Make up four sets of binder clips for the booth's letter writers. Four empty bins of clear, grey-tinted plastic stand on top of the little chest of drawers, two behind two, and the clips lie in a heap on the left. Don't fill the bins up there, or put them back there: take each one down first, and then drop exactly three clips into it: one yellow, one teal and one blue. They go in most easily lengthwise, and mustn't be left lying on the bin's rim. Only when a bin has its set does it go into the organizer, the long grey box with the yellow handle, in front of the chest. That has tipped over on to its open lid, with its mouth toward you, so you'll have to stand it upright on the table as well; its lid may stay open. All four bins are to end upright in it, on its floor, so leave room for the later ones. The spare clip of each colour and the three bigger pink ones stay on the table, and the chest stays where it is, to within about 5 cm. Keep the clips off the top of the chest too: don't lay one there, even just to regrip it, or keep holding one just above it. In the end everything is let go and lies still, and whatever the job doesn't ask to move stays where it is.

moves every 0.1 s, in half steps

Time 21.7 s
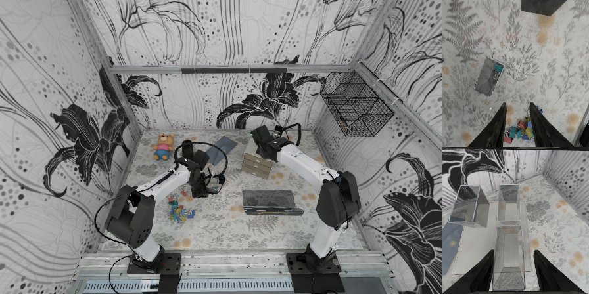C550 R563673395532570564589501454060 L484698348525596508527501404036

R490520513497494501500 L425502465511346483500
R491520511496494503500 L422502463513342484500
R490520510496496503492 L428502457518342480500
R490520510496496503492 L433504456521344475500
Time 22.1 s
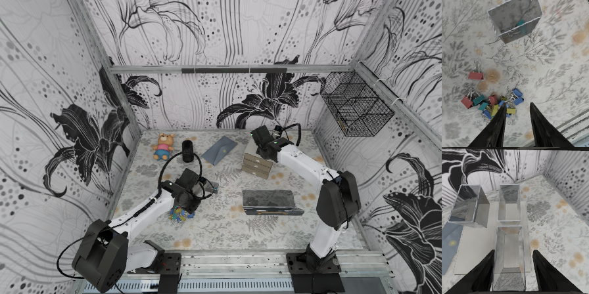C550 R563673395532570564589500455058 L472701337516596524580501440036

R491518511496496503487 L458520465517366470500
R492516510496496503491 L477532480514386467500
R496512503496498500481 L498546499506424473500
R500506496497498498485 L511550509502454480500
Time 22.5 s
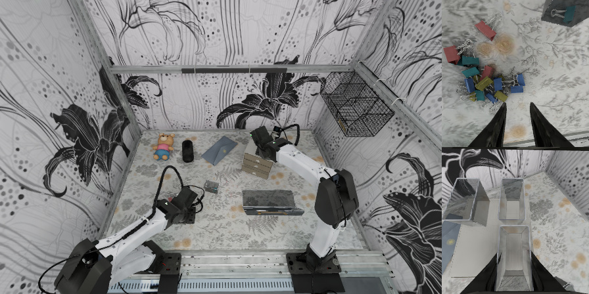C550 R562676396531571563590500456036 L466709327509595531600493494036

R497458485503500499492 L512528516502476488500
R494414474506500501500 L508510514505488491500
R461416430508490502500 L510494515508494493500
R426424390511480501500 L507494513508496493500
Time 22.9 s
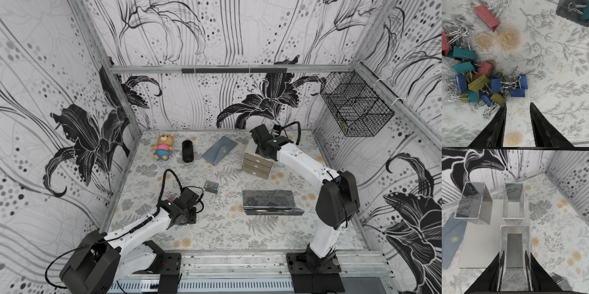C550 R559671392529571564591500459033 L467712327508595529600491502036

R398454354510472503500 L507494513509498496500
R392480348508470502500 L507494513509498496500
R402498356506472501500 L507494513509500496500
R406504361506472501500 L505494512509500496500
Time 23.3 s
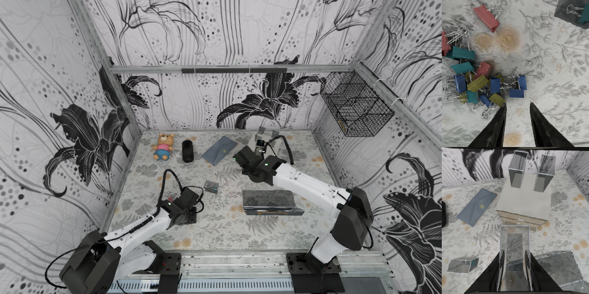C550 R540670370514571569598501478033 L467712328509595529599490503036

R405504362506470501500 L503494511508500498500
R405504362508470502500 L502494508505500498500
R391506366509470509500 L502496505
R380508369508470518500 L498498503
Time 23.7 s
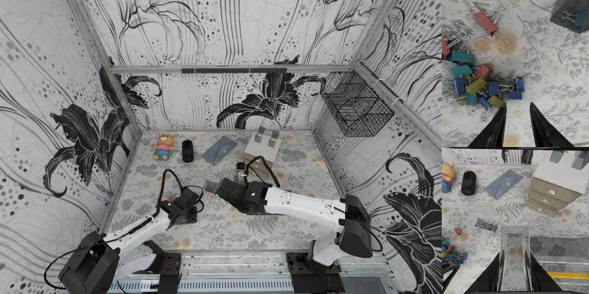C550 R520675347497571570600502502033 L468712329510594532599488502036

R384546396509472525500
R390590423508472532500
R435630464506478517500
R463634489506478510500
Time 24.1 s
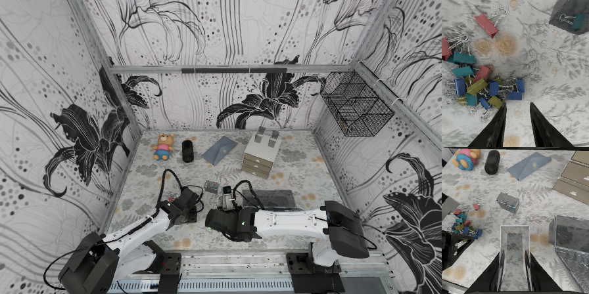C550 R506693330480570568597508521033 L468711329510594533599489502036

R486596501507486504500
R496564503505492498500
R494520506505496498500
R497502505
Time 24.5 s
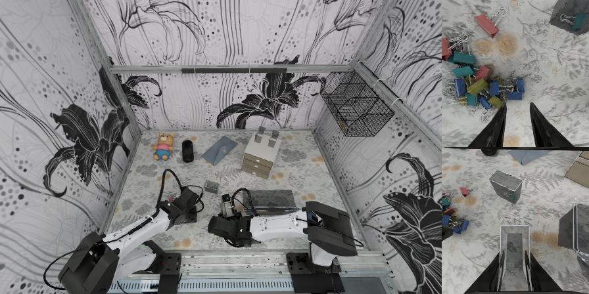C550 R506705330478571567596505526033 L467711329510594533599489502036

R503494504
R505496503
R505496503
R503494502
R505494503
R505494503
R505494503
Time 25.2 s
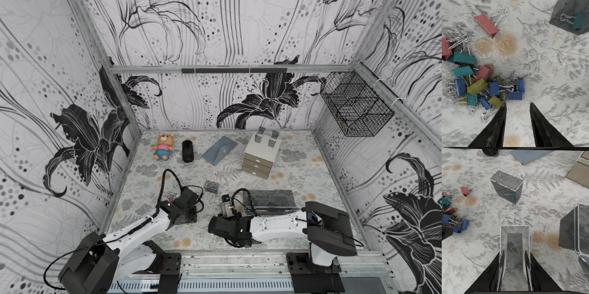C550 R506706330478570567596504527033 L467711329510594533599489502036

R503492504
R503492504
R503492504
R503494504
R501494503
R502494501
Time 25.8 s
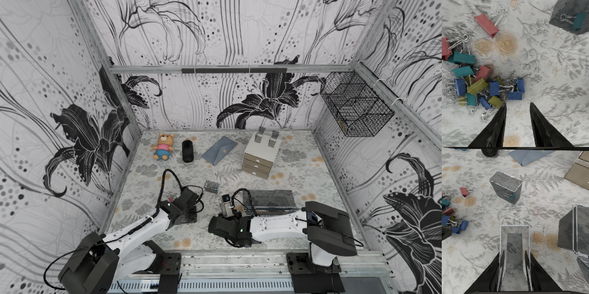C550 R507705330478570568596504527033 L467711329510594533599489502036

R500494500
R500496500
hold
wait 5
R497518501499500497500 L500518504499498506495
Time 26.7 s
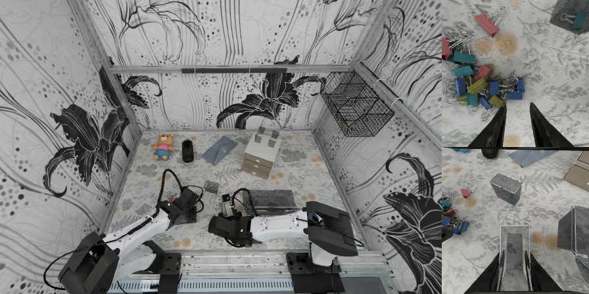C550 R507705330478569568596504526033 L467712329510594532599489502036

R493534501498500495500 L499536511496494511495
R495542502498500492500 L501544507491494511500
R496550500498500492500 L504538505492494507500
R496544500498500492500 L505520503496496500500
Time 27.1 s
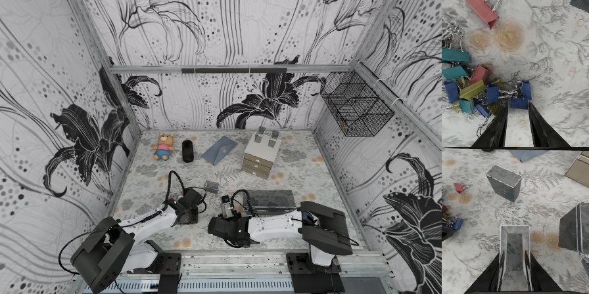C550 R507709330481571568596501526033 L467717329503596527600496503032

R493534501 L503512499
R493528501 L501510498
R493522501 L502510497
R495520502 L500510496
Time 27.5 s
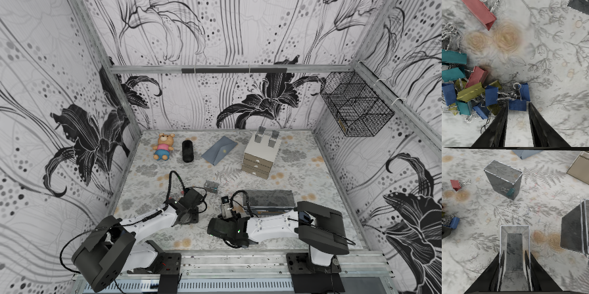C550 R507710330481571568596500526033 L467718329504596528600495503032

R496518500 L500510496
R496520500 L500510496
R496520500 L498508495
R496516500499500497514 L499504493496498500486
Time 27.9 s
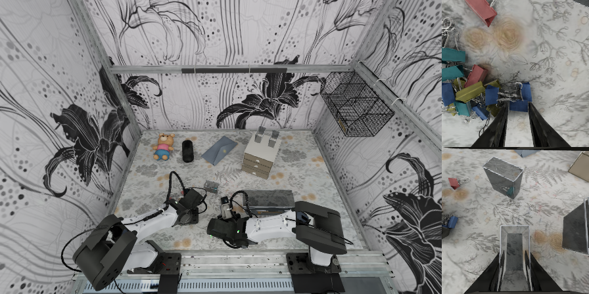C550 R507711330481571568596500526033 L467718329503596527600496503032

R497508501498500499514 L494504485492498502486
R504502497497500496519 L513468489492506493493
R512504495498500492510 L530434491490514485494
R524462481490500485505 L557414525492558482494
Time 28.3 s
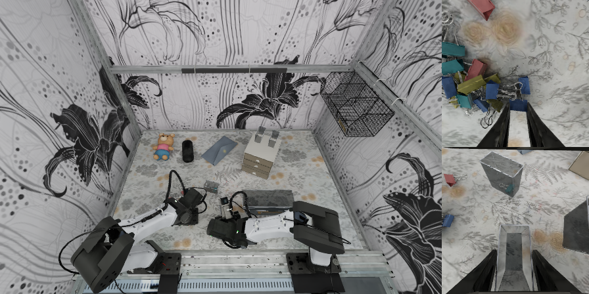C550 R508713330484572567596497526056 L468715328506597523600494500025

R536420468482498479500 L576408561498602478494
R543372448460508478500 L567428576502634488504
R550340431442518481500 L556446572506652494500
R557344443429526492500 L546454565508662498500
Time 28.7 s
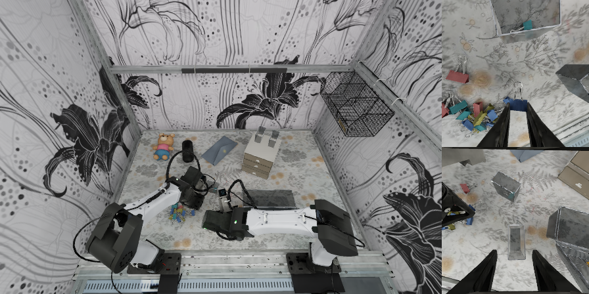C550 R507696327487579560597497525056 L476706340520597515589488456025

R579368457424530497500 L543452563508666498500
R618434506432534499500 L542450565508666498500
R632478539442532502500 L539450565508666498500
R646506563463522500500 L541458575514656496500
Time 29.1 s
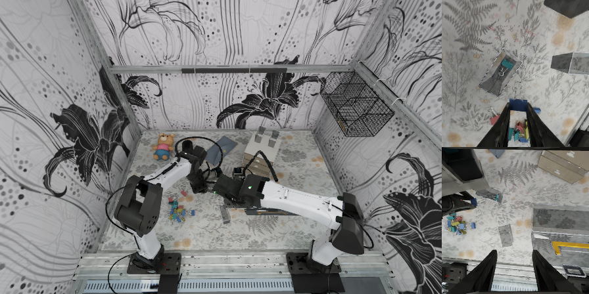C550 R520679336493593536600507501056 L484700357524597500525493403025

R640512573481508501500 L540466584517644494500
R635512566494496499505 L525494553515602494500
R629506565500488500505 L511518525510566494500
R603508550499484497500 L499516493502536497500
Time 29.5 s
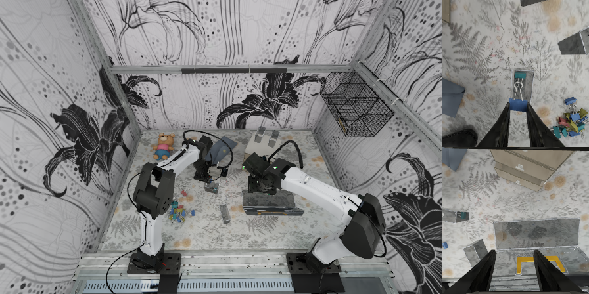C550 R543682348500595532600503492060 L488700367523597496479501402025

R576514536496484495500 L499506493497520496500
R536510513496484495500 L502498497497510496500
R510506494497484498500 L502496497497506496500
R498504487496488503500 L502494497498504495500
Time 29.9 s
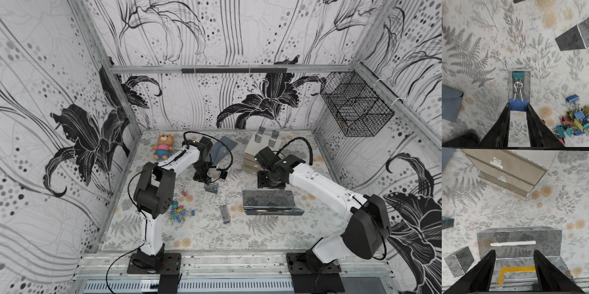C550 R554684354503595532600499495060 L488702366522597494472501404025

R496502486496492503500 L502494497498504495500
R496500486495494504500 L502494497497504496500
R494498485495494504500 L503494499
R494498485495496504500 L503492499
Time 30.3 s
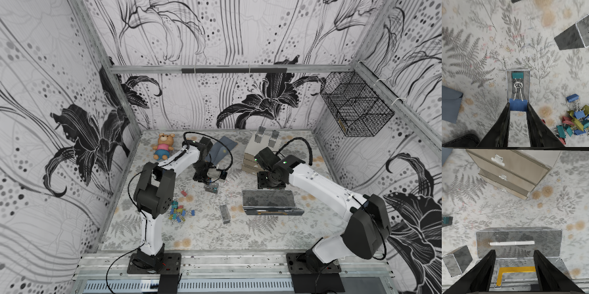C550 R554685354502595532600499497060 L488702366522597494471501404025

R496498486497496505500 L503492499
R499498490 L503494502
R500496491 L503494502
R497496496 L503496502
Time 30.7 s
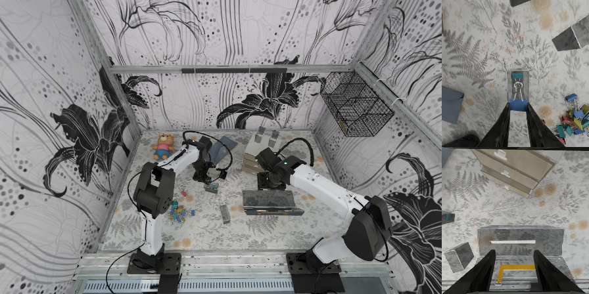C550 R553684353500595531600501499060 L488701366524597493470500405025

hold
hold
hold
L502500501501498498514
